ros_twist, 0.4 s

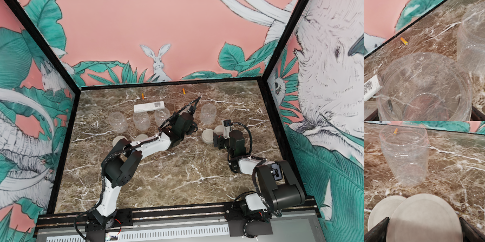R 363 -241 68, 84 14 -52, 17 -99 0, 83. L 449 -58 87, 80 -21 -56, -45 -84 -32, 84. Camera -82 -28 992, 49 -1 -87, -6 -100 -2

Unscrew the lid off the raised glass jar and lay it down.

right_twist: {linear: {x: -0.001, y: 0.003, z: -0.001}, angular: {x: 0.00, y: -0.01, z: 0.01}}
right_gripper: {position: 0.065}
left_twist: {linear: {x: 0.013, y: -0.017, z: -0.063}, angular: {x: -0.61, y: -0.41, z: 0.57}}
left_gripper: {position: 0.065}
